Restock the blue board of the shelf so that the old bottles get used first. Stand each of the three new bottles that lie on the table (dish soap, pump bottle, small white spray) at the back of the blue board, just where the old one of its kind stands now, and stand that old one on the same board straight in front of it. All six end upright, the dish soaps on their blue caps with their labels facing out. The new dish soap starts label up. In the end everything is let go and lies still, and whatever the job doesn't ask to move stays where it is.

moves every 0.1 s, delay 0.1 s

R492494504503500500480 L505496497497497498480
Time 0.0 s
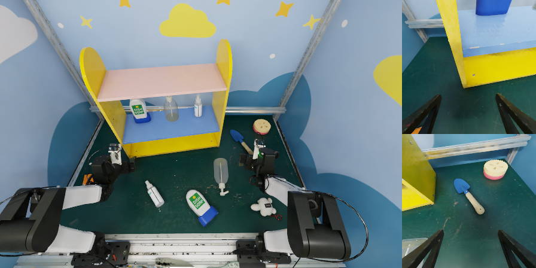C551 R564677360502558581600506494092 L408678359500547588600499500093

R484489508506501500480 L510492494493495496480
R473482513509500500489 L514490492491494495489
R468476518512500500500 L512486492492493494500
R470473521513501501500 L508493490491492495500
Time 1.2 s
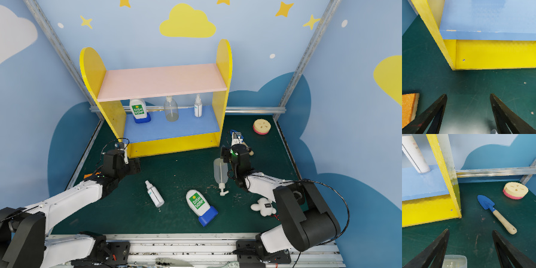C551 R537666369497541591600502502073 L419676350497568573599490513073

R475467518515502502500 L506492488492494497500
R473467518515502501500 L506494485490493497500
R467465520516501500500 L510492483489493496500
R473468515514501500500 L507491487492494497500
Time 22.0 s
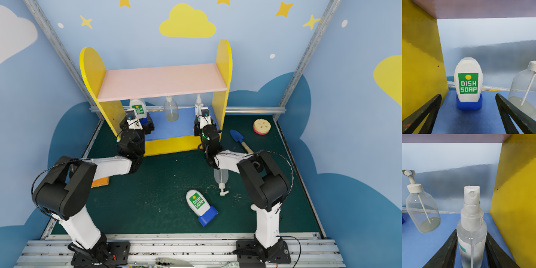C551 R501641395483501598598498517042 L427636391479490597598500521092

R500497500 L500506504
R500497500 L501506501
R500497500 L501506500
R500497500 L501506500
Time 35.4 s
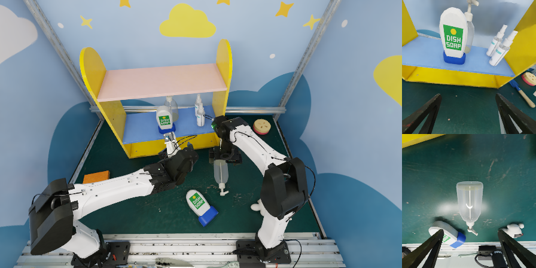C551 R527667342500600500600500499092 L478645351493541591596477518092

L503533462475496501500
L502533458473495501500
L501532455472495501500
L501531451471494502500
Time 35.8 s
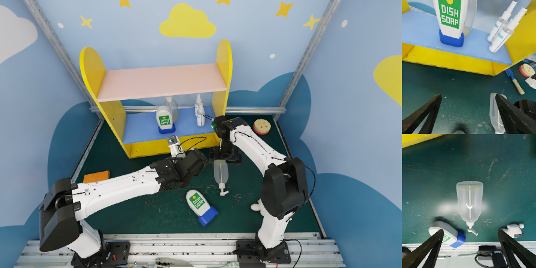C551 R527667342500600500600500499092 L484650343495559580593473526092

L500531449470493502500
L500531448469492503500
L499530447469491503500
L498528446469491504500
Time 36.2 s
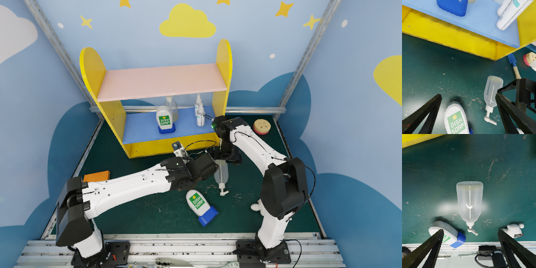C551 R527667342500600500600500499092 L490654334497575566589472536092

L498527446469491504500
L496527448469490504500
L495526451469489505500
L495527451468489505500
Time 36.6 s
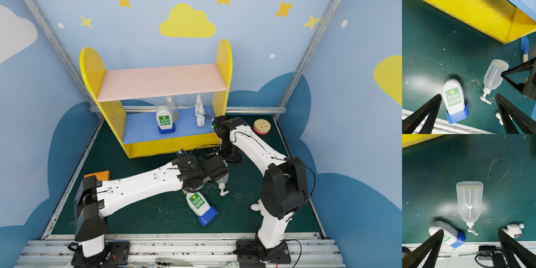C551 R527667342500600500600500499092 L498660322500591542582476552092

L497527450469490506500
L491521458476493507500
L489523463480495508500
L487524468483497509500
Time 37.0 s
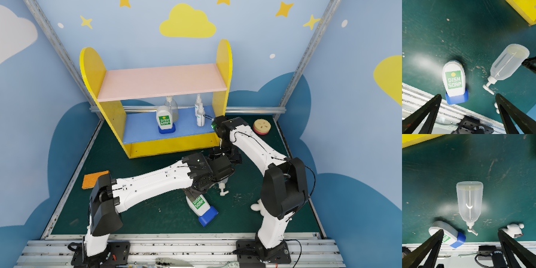C551 R527667342500600500600500499092 L502665315502597523577484562092

L487526471485498509500
L487527474487499509500
L486523477489499509500
L484522480491500510500
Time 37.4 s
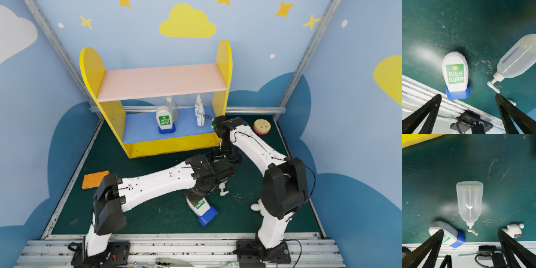C551 R527667342500600500600500499092 L504670311504599513575489565092

L482521483493500510500
L480522484494501510500
L480521485495501510500
L481520486495501510500
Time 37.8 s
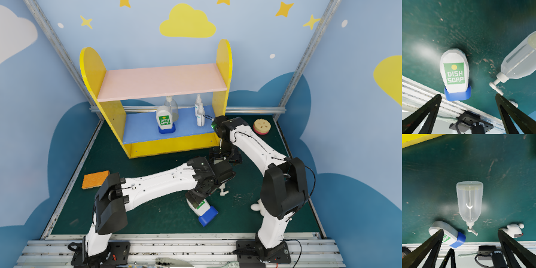C551 R527667342500600500600500499092 L504674311504599511575490566092

L481517487496501510500
L480515487495501510500
L479514486495501511500
L479512486495501511500
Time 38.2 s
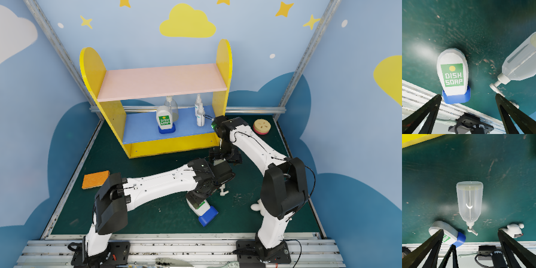C551 R527667342500600500600500499092 L505675311505599511574489566092

L478512485495501511500
L477512486495501512500
L477512485495501512500
L479509486495501511500
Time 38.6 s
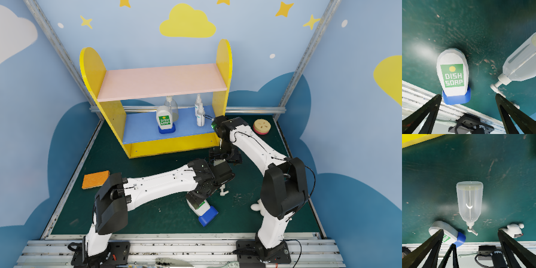C551 R527667342500600500600500499092 L505676311504599511575490566092

L482507488496501509500
L486504492497500507500
L491501495498500504500
L495500498
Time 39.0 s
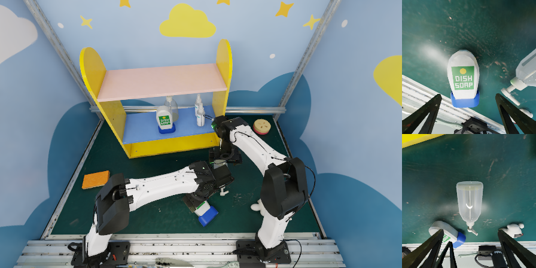C551 R527667342500600500600500499092 L500678308496600507576498566092

hold
hold
hold
hold
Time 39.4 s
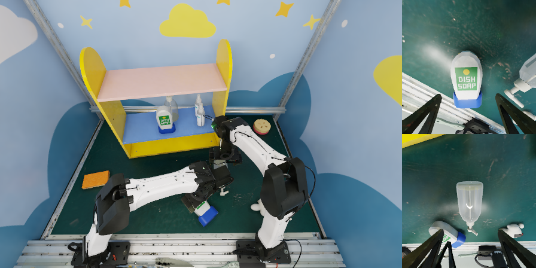C551 R527667342500600500600500499092 L500679307495600507576499566092

hold
R500507500 L500502500
R500515500 L499504500501500498500
R499518501 L498515501501500499500
R498516503 L500522502501500499500
R497509505 L504521504501499497500
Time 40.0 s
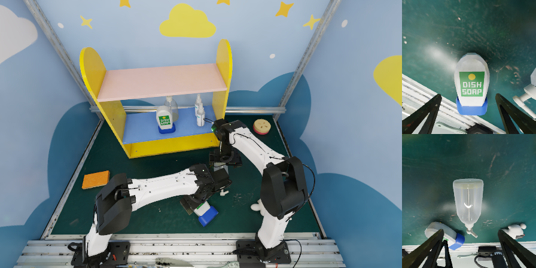C551 R528671340501600497600499499092 L497684306492600505576503565092

R498504505 L506520506502499496500
R498500505 L506518507502499496500
R498500504 L506517507501499497500
R499500503 L505515506
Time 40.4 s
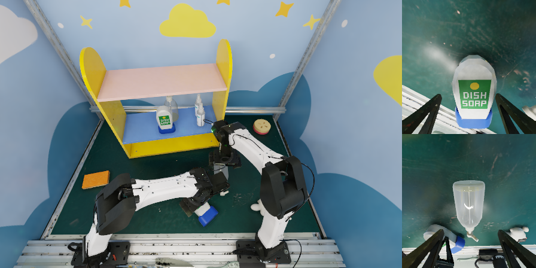C551 R527672341501600499600499499092 L497689306493600506576501566092

R499500503 L504514506
R499500502 L504512505
L504511506
L504510506
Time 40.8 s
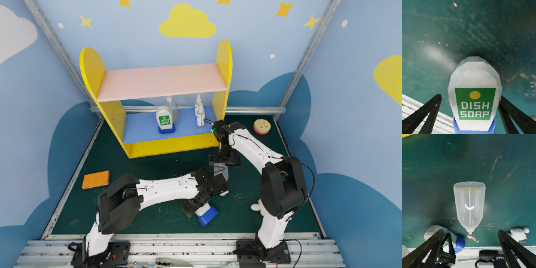C551 R527672342500600500600500499092 L497693306493600506576502566092

L503510505
L504508505501500498500
L504506505
L504504506
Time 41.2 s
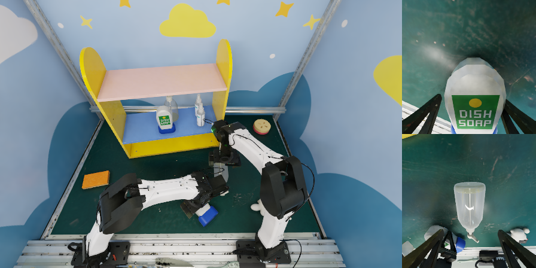C551 R527672342500600500600500499092 L497695306494600506576501566092

L503503505
L503502505
L502502505
L502502505
L502502504
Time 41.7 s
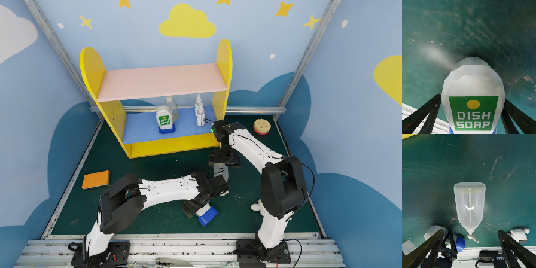C551 R527672342500600500600500499092 L497695306494600506575500566092

L502501504
L501500502
L501500501500500499460
L501499501500501499460
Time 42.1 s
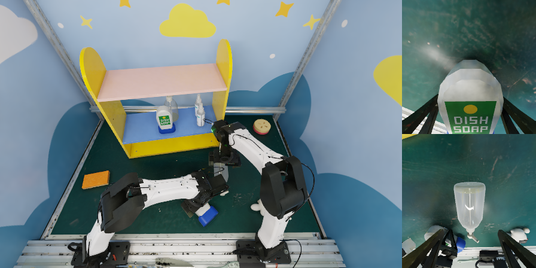C551 R527672342500600500600500499092 L498696307495600507575500566074

L500499500500500499460
L500499499500501500460
L501489500500500499460
L502478500501500498460
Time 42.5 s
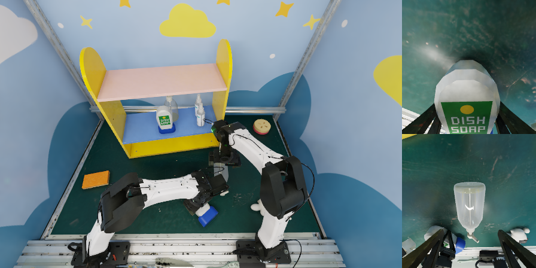C551 R527672342500600500600500499092 L498696307495600507575499566071

L502469499
L503460498
L502446500505502498490
L499437502509505499490
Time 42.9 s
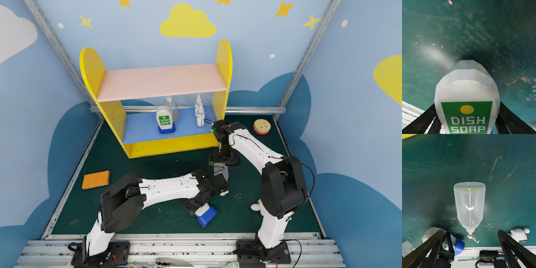C551 R527672342500600500600500499092 L497692307493600506575502566071

L497444501509505499490
L487450511513505500490
L478458519517505501490
L474464523518505501490
